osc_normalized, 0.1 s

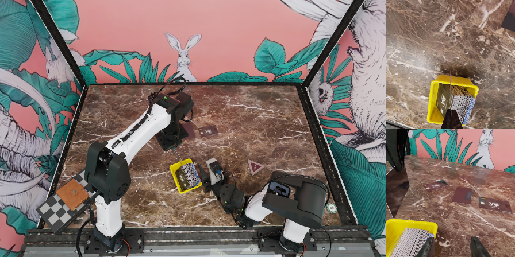R 251 -17 94, 88 45 -14, 46 -89 2, 37. L 307 103 138, -2 0 -100, 54 -84 -1, 0. Camera -93 42 893, 54 -2 -84, -1 -100 1

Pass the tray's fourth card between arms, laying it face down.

[-0.014, 0.033, 0.006, 0.009, -0.015, 0.017, 0.25, 0.000, 0.000, 0.000, 0.000, 0.000, 0.000, 1.00]
